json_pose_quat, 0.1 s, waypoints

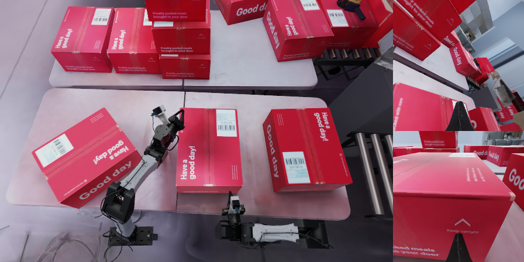R 173 -168 137, 99 6 -15, 5 -100 -1, 0. L 519 55 308, 89 -44 -7, -21 -55 81, 0. Camera -17 0 1248, 42 -1 -91, -1 -100 1
{"right": {"position": [0.173, -0.168, 0.137], "rotation": [0.023, -0.758, -0.016, -0.652], "gripper": 0.000}, "left": {"position": [0.519, 0.055, 0.308], "rotation": [0.442, 0.708, 0.176, 0.522], "gripper": 0.000}}

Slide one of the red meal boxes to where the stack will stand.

{"right": {"position": [0.175, -0.176, 0.142], "rotation": [-0.003, -0.749, -0.014, -0.663]}, "left": {"position": [0.488, 0.027, 0.331], "rotation": [0.469, 0.674, 0.173, 0.544]}}
